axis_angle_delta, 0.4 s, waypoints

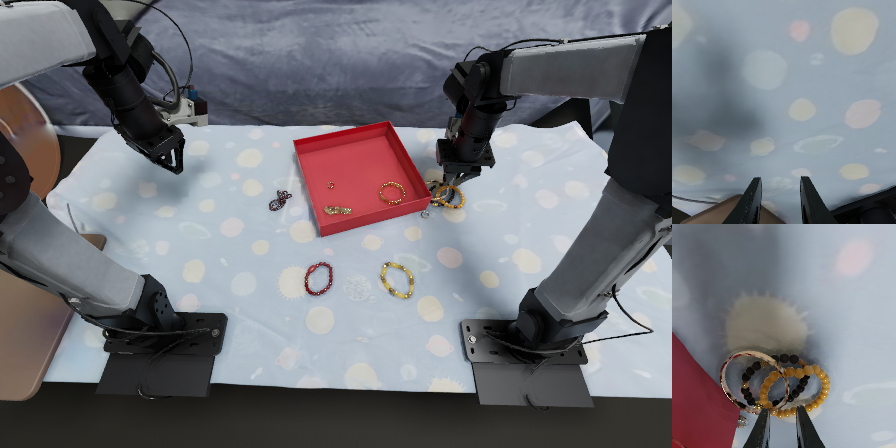R 321 -232 47, -5 -1 -100, -5 -100 2, 20. L 291 338 120, -3 0 -100, -57 -82 1, 29. Camera -80 9 548, 50 1 -87, 2 -100 0

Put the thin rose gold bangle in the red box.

right position: 0.2 -0.4 -0.1; rotation: 0.31 -0.92 0.22 1.4; gripper: 2.0
left position: 0.0 0.0 0.0; rotation: -0.97 -0.23 -0.01 0.1; gripper: 3.0
